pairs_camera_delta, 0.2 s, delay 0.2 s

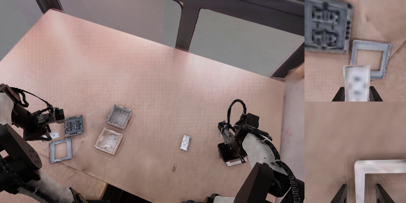R 303 217 825, 0 45 89, 97 -21 11, 38. L -400 128 775, 24 56 79, 36 71 -61, 32. Camera 839, 2 -46 -89

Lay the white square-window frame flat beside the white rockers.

R: position x=-3 y=+1 z=-10 rotation rx=-1.3 ry=-0.3 rz=+0.2 grip=-38 | L: position x=-1 y=+0 z=+1 rotation rx=+0.2 ry=-0.2 rz=+0.2 grip=-14
